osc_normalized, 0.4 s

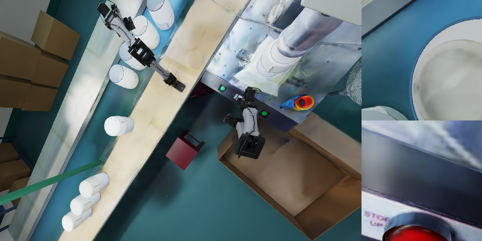R 157 -237 -21, 22 8 -97, 33 -94 0, 0. L 131 741 237, 27 49 -83, 80 -59 -9, 91. Camera -49 -142 968, -18 22 -96, 55 -79 -28

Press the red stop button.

[-0.072, -0.017, 0.113, -0.011, 0.017, -0.012, 1.00, -0.001, -0.004, -0.011, -0.007, 0.002, 0.000, -1.00]
